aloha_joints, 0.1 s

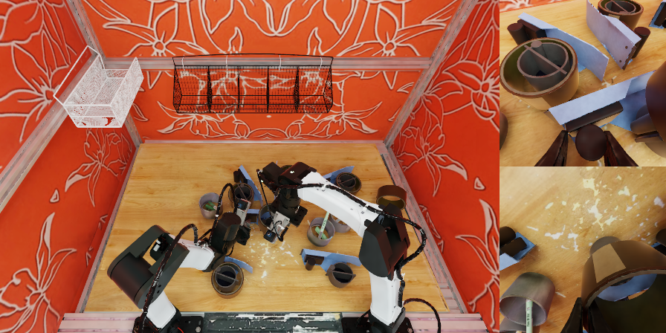R joints 42 115 103 -78 0 -103, 284 -47 113, 0 0 -100, 57 82 0, 6. L joints -38 95 28 35 -10 -6, 331 88 45, 77 -37 -53, -43 -90 0, 34. Camera -126 68 894, 64 0 -77, 0 -100 0
[-0.659, 1.655, 0.481, 0.603, -0.170, -0.102, 0.37, 0.734, 2.003, 1.790, -1.357, 0.008, -1.796, 0.07]

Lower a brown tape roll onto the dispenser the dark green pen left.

[-0.659, 1.655, 0.482, 0.601, -0.170, -0.103, 0.00, 0.736, 2.004, 1.765, -1.327, 0.009, -1.779, 0.00]
